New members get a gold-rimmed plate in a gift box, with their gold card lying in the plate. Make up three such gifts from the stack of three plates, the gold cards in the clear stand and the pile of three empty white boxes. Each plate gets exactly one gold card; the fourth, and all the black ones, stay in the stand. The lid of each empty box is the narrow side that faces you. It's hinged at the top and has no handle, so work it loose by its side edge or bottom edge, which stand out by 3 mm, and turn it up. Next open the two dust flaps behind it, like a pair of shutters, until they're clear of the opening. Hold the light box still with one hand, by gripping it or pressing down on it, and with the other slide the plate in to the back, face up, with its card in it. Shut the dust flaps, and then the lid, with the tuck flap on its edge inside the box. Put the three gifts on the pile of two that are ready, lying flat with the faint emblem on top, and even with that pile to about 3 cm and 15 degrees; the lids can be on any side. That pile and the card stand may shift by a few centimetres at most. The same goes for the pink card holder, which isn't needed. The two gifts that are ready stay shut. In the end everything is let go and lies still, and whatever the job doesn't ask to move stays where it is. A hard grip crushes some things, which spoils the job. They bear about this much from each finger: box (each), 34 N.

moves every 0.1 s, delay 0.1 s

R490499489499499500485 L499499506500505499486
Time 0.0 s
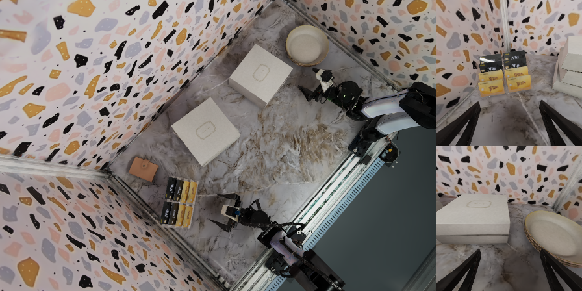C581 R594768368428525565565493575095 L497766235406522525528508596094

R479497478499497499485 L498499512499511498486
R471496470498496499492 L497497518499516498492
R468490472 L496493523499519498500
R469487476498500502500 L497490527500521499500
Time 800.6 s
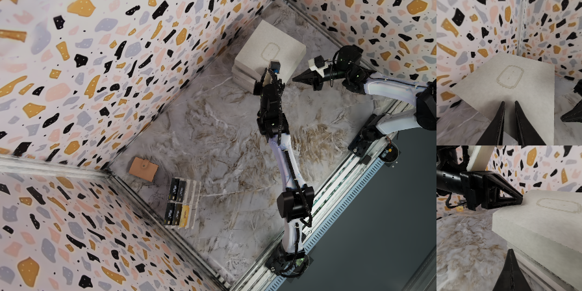C581 R573745356403521489491510599000 L548733361508532594600500491016

R496493501 L498516499495500500500
R497494500 L498516499495500500500
R498497499 L498516499495500500500
L498516499495500500500
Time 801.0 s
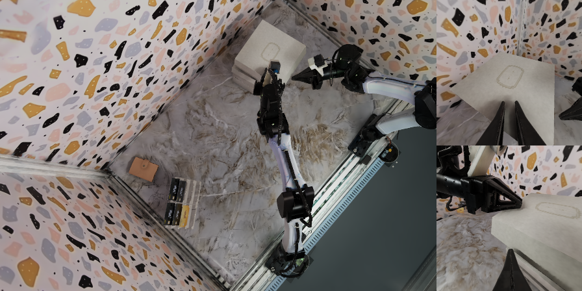C581 R572743356402519489490509599000 L548733361508532594600500491016

L498516499495500500500
L498516499495500500500
L499516499495500500500
L499516499495500500500
L498516499495500500500
L498516499495500500500
L498516499495500500500
L498516499495500500500
L498516499495500500500
R497502502501503499500 L498516499495500500500
R494503503502505498500 L498516499495500500500
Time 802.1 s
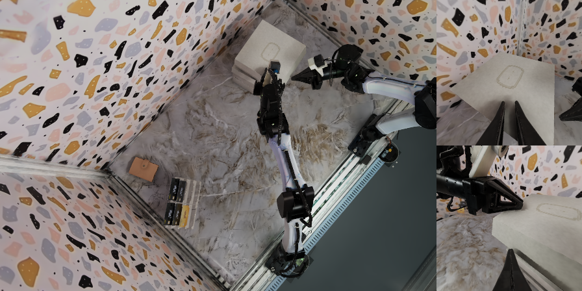C581 R572743356403519488490509599000 L548733361508532594600500491016

R492503504503508498500 L498516499495500500500
R492503506504509498500 L498516499495500500500
R495503508503508498500 L498516499495500500500
R495502509503508499500 L498516499495500500500
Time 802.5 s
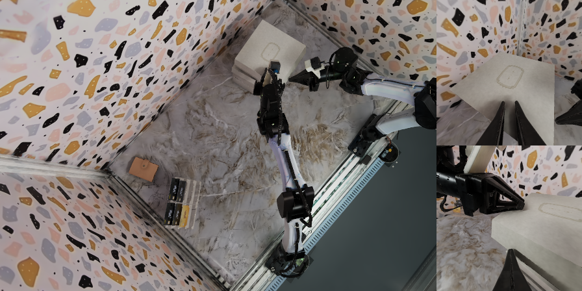C581 R569744355403521493494507600000 L548733361508532594600500491016

R495501509504509499500 L498516499495500500500
R494500508504509499500 L498516499495500500500
R494499508504509500500 L498516499495500500500
R495498509504508500500 L498516499495500500500
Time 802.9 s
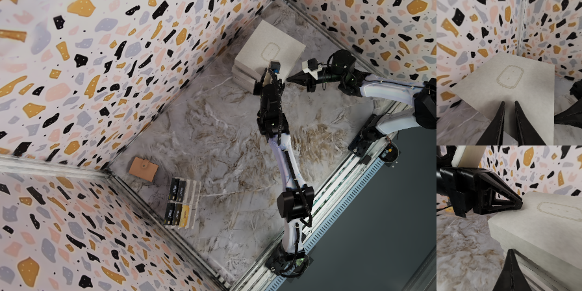C581 R567745356403523498500505600000 L548733361508532594600500491016

R496497509504508501500 L498516499495500500500
R497497508504507501500 L498516499495500500500
R498496508503506501500 L498516499495500500500
R499496509503505501500 L499516499495500500500
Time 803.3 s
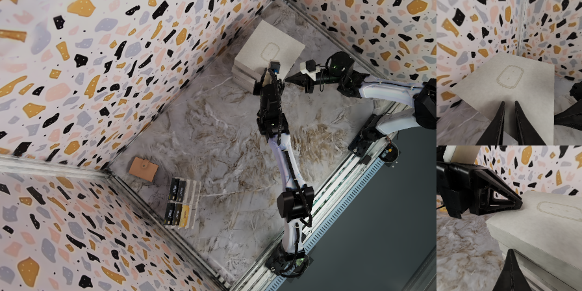C581 R566745356403524501502503600000 L548733361508532594600500491016

R500496509503505502500 L500516499495500500500
R500496509503505502500 L499516499495500500500
R500495508503504502500 L500516499495500500500
R500496508502504502500 L500516499495500500500
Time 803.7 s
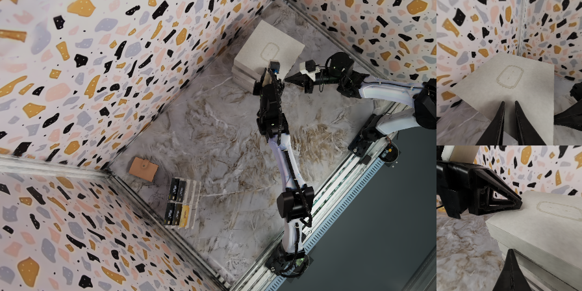C581 R566745356403524502503503600000 L548733361508532594600500492016

R500496507502503502500 L500516499495500500500
R500497504 L501517500495500500500
R500498502 L501517500495500500500
L502516500495501500500
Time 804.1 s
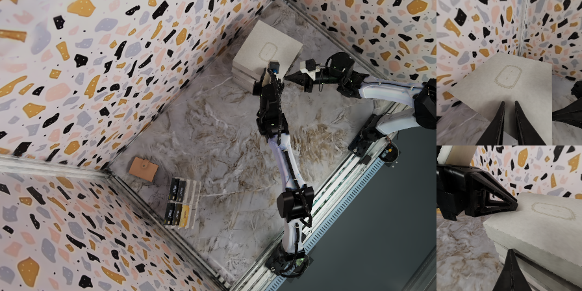C581 R566744357403523506506501600000 L547733361507532594600500492016

L502516500495501499500
R501501498 L502517500495501499500
R501502498 L503516500496501499500
R501502498 L502516500496501500500
